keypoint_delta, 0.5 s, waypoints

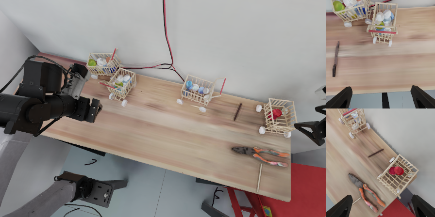R 435 504 169, -30 83 48, 84 -1 54, 92. L -244 526 222, 14 89 43, 95 0 -30, 88. Camera 751, 0 93 36, 100 0 0

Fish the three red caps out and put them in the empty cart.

R496491494493496504504498504 L501500500502501498494500501
